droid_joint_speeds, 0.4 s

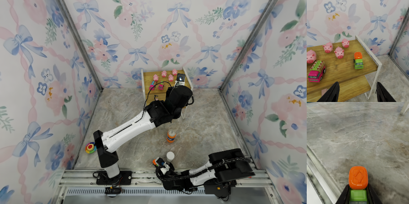R joints 99 101 28 31 44 31, 65 49 23, 61 62 -49, 72 -69 1, 25. L joints -62 99 112 -31 -43 -16, 326 -55 423, 93 -28 -24, -28 -96 6, 53. Camera -126 75 878, 63 0 -78, 0 -100 0

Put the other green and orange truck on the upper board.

[-0.05, -0.53, 0.26, -0.98, 0.07, 0.05, 1.00, -0.26, -0.64, -0.60, -0.14, -0.29, -0.17, 0.22]
